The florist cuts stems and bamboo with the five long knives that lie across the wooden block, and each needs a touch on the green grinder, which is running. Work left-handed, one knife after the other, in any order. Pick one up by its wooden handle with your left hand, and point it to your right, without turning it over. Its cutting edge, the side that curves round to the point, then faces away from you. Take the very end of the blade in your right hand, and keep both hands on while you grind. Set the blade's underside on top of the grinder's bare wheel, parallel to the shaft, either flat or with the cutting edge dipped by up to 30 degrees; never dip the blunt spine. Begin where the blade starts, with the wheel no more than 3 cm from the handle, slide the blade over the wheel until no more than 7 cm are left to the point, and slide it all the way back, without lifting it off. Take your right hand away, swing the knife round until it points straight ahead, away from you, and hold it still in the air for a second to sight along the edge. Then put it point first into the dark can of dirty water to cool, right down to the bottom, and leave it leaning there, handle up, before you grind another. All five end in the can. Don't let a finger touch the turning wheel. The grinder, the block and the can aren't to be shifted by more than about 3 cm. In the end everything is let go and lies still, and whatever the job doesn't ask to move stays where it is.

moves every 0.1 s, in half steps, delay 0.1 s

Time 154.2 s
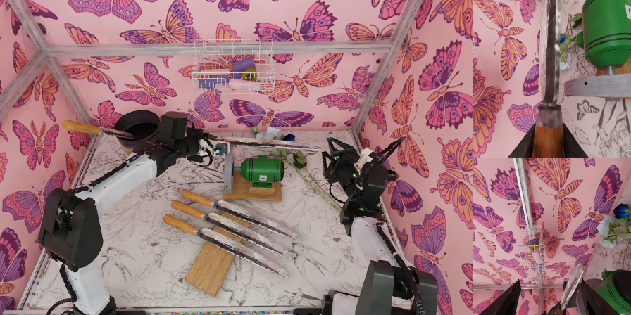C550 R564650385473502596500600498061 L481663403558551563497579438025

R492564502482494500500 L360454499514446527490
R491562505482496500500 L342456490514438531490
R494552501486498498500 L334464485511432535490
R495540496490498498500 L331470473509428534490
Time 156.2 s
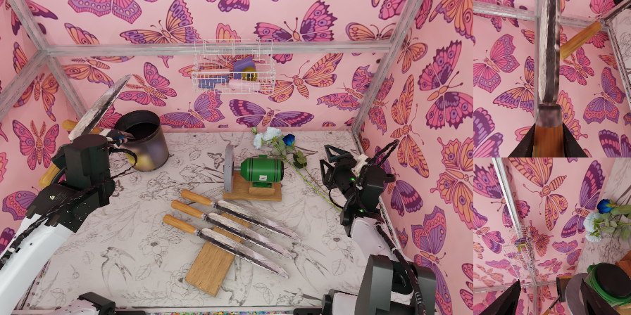C550 R564658385470510595500599490061 L394623360427519566522598496025

R501496502 L469514462498472510490
R501496502 L476516472496476509490
R501496502 L478518475496478509490
R500494500 L478518475496480509490
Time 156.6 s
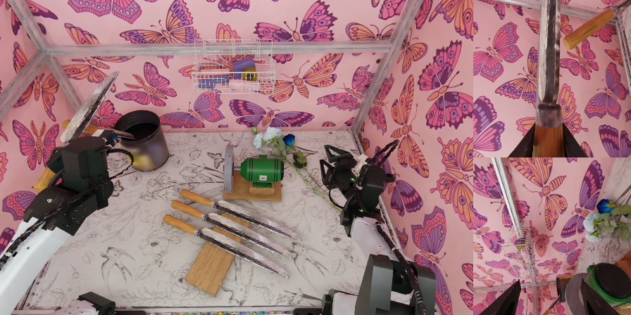C550 R564658385470510595500599489061 L392622358424517563522598500025

R500494500 L479516477496480509490
R500494500 L483512480497482508490
R500494500 L484502481501484506490
R500494500 L488498486501488506490
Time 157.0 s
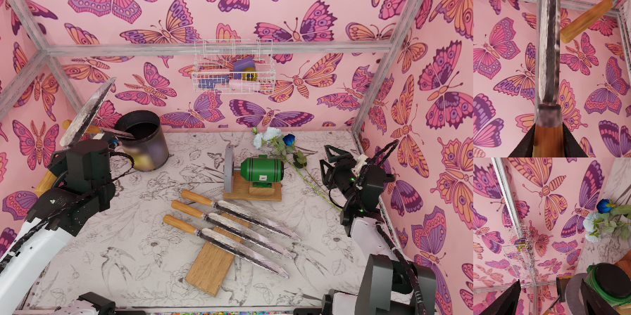C550 R564658385470510595500599489061 L391625356422517560520598499025

R500494500 L491498491500492504490
R500494500 L495496494
R500494500 L496496497
R500494500 L500496500
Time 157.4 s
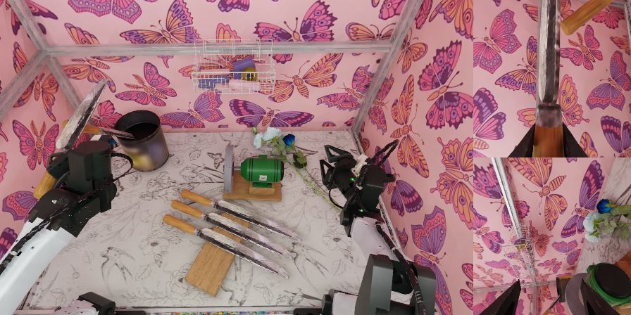C550 R564658385470510595500599489061 L390625355418515556517598500025

R500496500
hold
hold
hold
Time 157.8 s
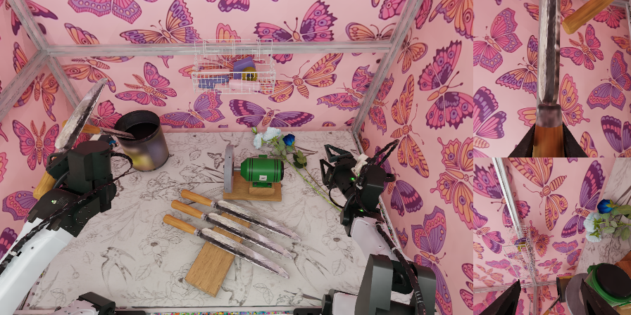C550 R564658385470510595500599490061 L390625355418514556517598500025

hold
hold
hold
hold
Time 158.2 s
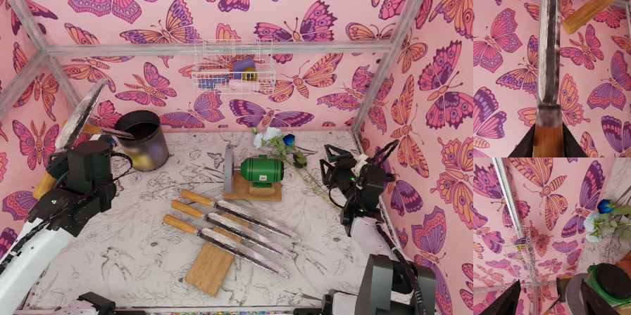C550 R564658385470510595500599490061 L390625355418514556517599500025

hold
hold
hold
hold
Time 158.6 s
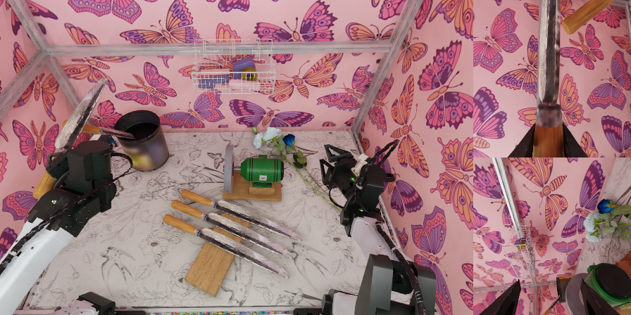C550 R564658385470510595500599490061 L390625355418514556517599500025

hold
hold
hold
hold
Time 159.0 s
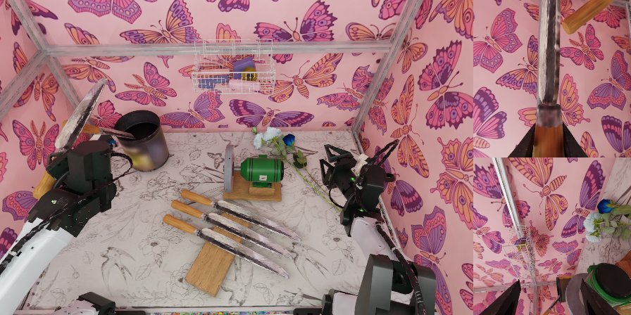C550 R564658385470510595500599490061 L390625355418514556517599500025

hold
hold
hold
hold
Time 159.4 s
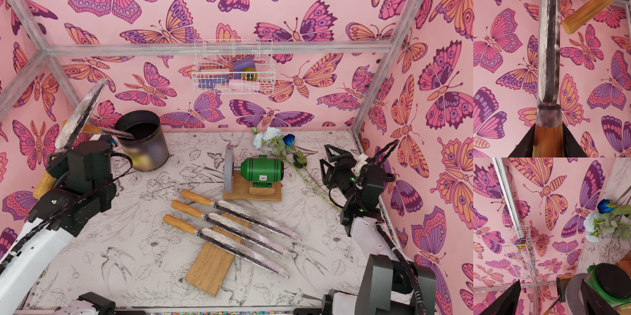C550 R564658385470510595500599490061 L390625355418514556517599500025

hold
hold
hold
hold
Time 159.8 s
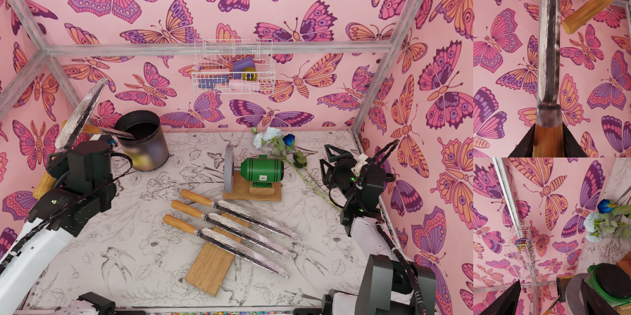C550 R564658385470510595500599490061 L390625355418514556517599500025

hold
hold
hold
hold
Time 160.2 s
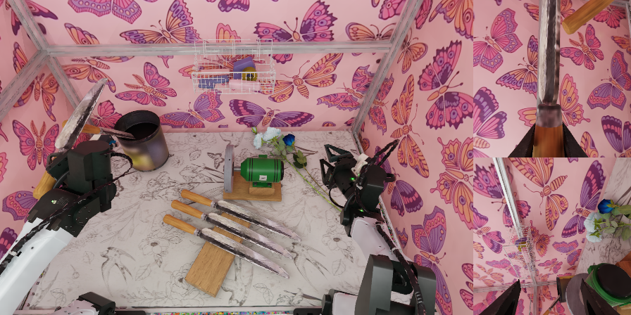C550 R564657385470510595500599490062 L390625355418514556517599500025

hold
hold
hold
hold
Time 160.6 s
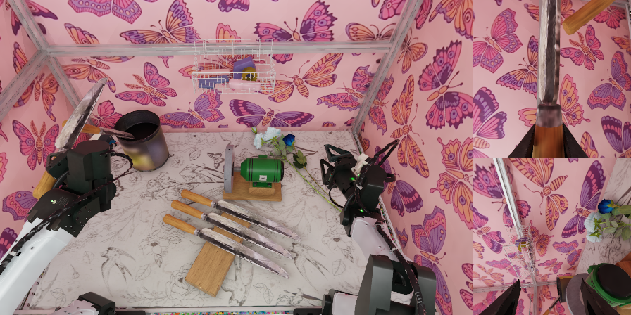C550 R564657385470510595500599490062 L390624355418514556517598500025

hold
hold
hold
hold
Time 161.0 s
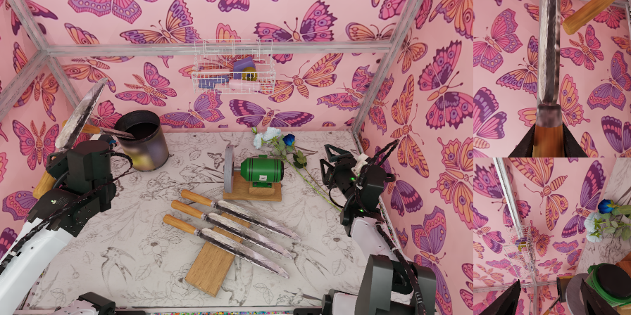C550 R564657385470510595500599490062 L390624355418514556517598500025

hold
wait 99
L501504511483506502490
L500508522469512505490
L500500538454518506490
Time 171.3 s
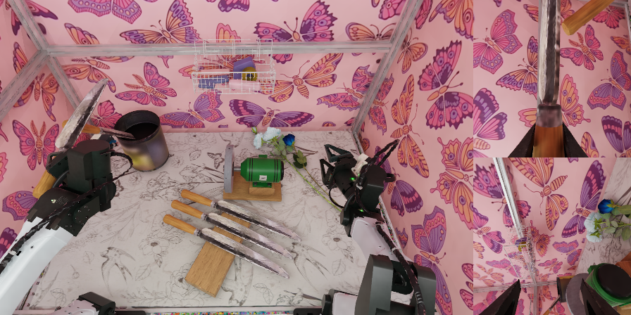C550 R564657385470510595500599490062 L390624355419515556517598498025

L500496547443522507490
L497490556437526505490
L495490556434528503490
L493498551435528500490
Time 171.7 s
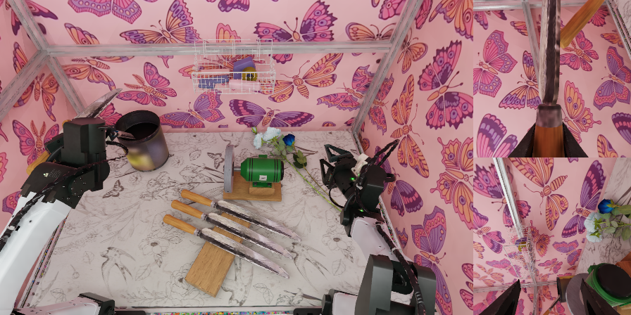C550 R564657385470510595500599490062 L389620364423527558515596474025

L490504546435530500490
L489516540436532497490
L486522534436532495490
L484522531449528493490
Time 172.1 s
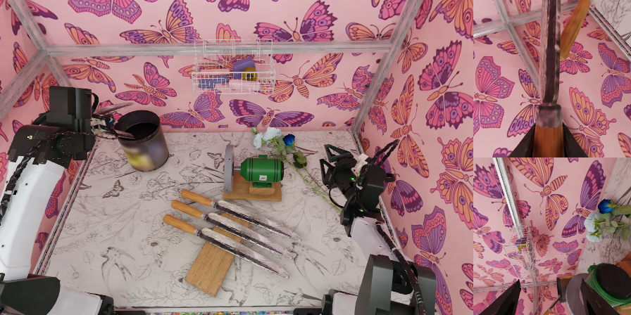C550 R564657385470510595500599490062 L386617373430544556513585449025

L483518527458524493490
L485516519472516494490
L489510513485510497490
L497512504490508498490
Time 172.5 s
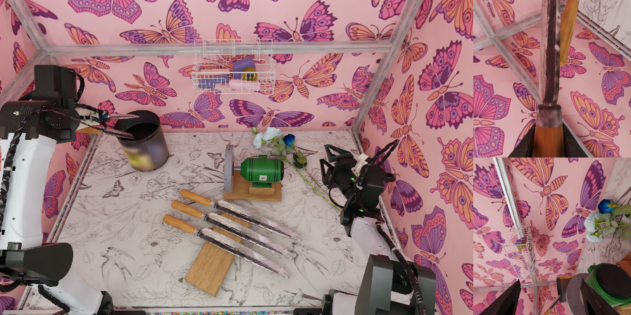C550 R564657385470510595500599490062 L382617378435555552512575435025

L503508501493508499490
L503506501496506500490
L501504502496506500490
hold
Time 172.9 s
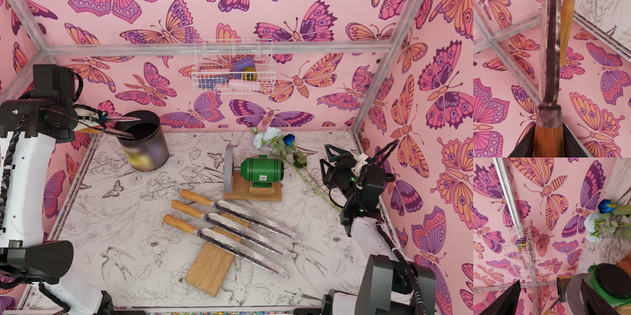C550 R564657385470510595500599490062 L382618378436557552512574434025

hold
hold
hold
hold
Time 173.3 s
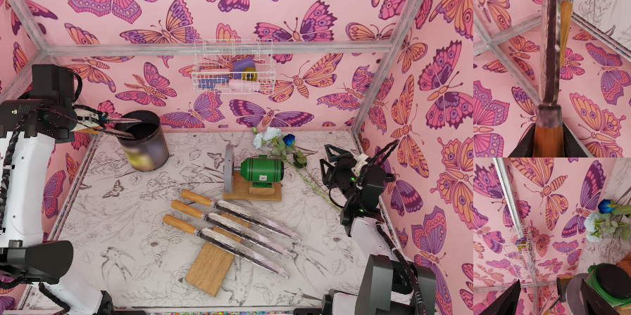C550 R564657385470510595500599490062 L382619378437557552510573432025

hold
hold
hold
hold
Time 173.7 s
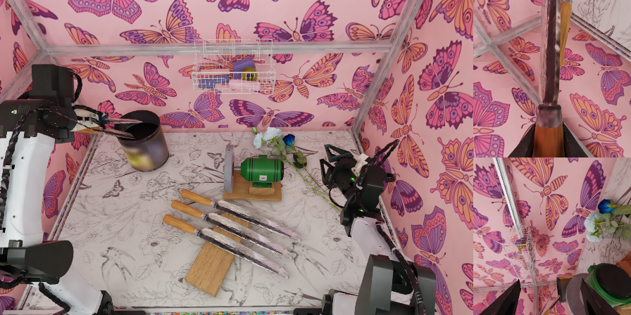C550 R564657385470510595500599490062 L382619378437558553510573432025

hold
hold
hold
hold
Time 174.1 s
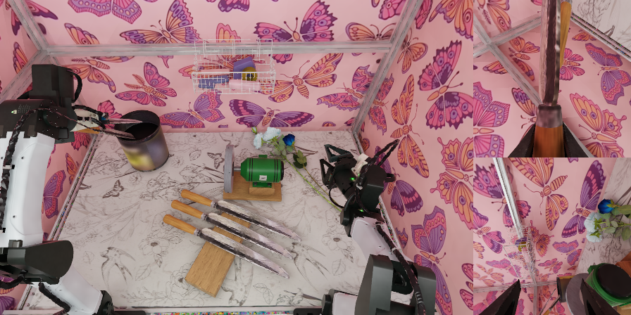C550 R564657385470510595500599490062 L382619378437558553510573432025

hold
hold
hold
hold
